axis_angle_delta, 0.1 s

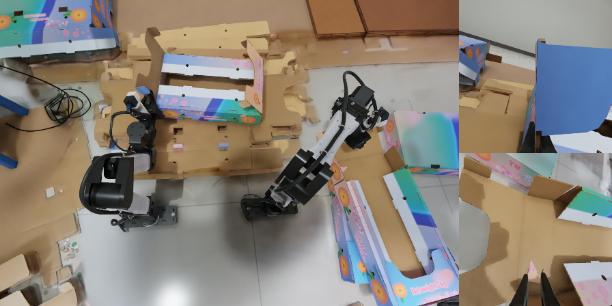R 156 -522 217, -21 -61 -76, -91 -17 39, 11. L 399 186 227, 99 -10 13, -14 -94 30, 3. Camera -151 -29 1017, 36 -6 -93, -8 -100 3

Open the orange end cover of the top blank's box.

right position: -3.4 2.9 0.3; rotation: 0.45 -0.88 -0.13 14.6; gripper: 0.2
left position: 0.0 0.0 0.0; rotation: 0.04 -0.96 0.28 0.1; gripper: 0.0
